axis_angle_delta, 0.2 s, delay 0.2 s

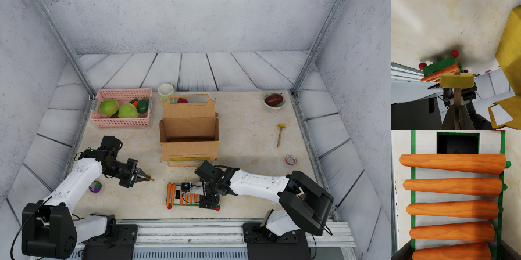R 140 -48 40, 4 39 -92, 100 -2 3, 80. L 183 164 129, 0 -72 -70, 91 -29 30, 7. Camera -140 -36 950, 55 1 -83, 0 -100 -2

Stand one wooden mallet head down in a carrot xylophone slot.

right position: -0.4 1.3 -0.8; rotation: 0.51 0.75 0.42 2.6; gripper: 9.2
left gripper: 0.0
